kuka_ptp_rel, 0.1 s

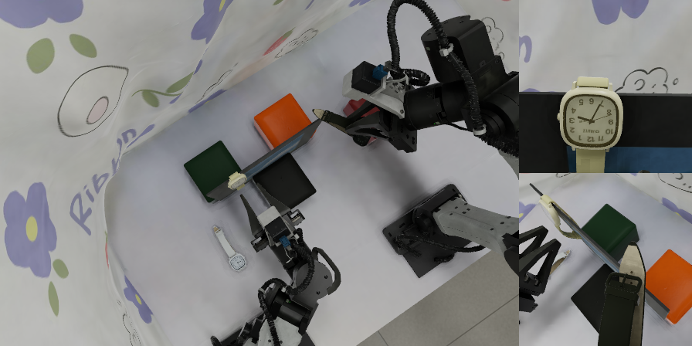R joints 1 74 94 -81 -40 -29, 252 -119 334, 36 65 -67, 70 -66 -26, 13. L joints -61 60 18 41 -62 -2, 256 71 223, 100 1 0, 1 -100 2, 31. Camera 210 83 977, 9 -6 -99, -56 -83 0

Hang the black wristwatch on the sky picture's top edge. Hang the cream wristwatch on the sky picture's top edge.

R: PTP_REL {A1 3.53, A2 0.69, A3 2.06, A4 -0.61, A5 5.39, A6 -2.76}
R: GRIP(8.8)
L: PTP_REL {A1 1.47, A2 -0.39, A3 3.52, A4 -0.09, A5 1.49, A6 2.15}
L: GRIP(32.4)
